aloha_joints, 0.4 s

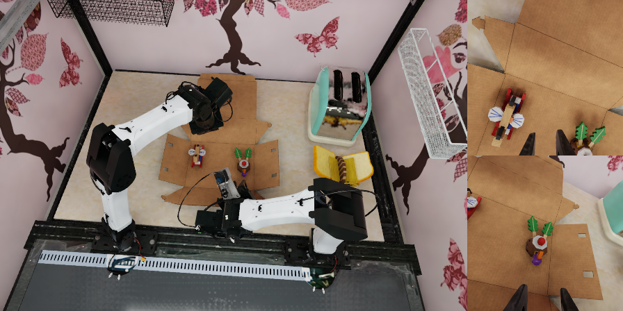R joints 86 95 55 -49 66 58, 169 -46 126, 91 -5 -41, 17 -87 47, 29. L joints -38 108 97 -60 -15 -56, 361 70 156, 41 1 -91, 31 -94 12, 18. Camera -184 -35 915, 50 1 -87, 6 -100 2
[-0.662, 1.893, 1.698, -1.056, -0.269, -0.979, 0.20, 1.504, 1.653, 0.960, -0.863, 1.145, 1.017, 0.32]

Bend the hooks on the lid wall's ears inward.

[-0.490, 1.778, 1.530, -0.857, -0.104, -0.727, 0.10, 1.318, 1.473, 0.808, -0.508, 0.984, 0.713, 0.22]
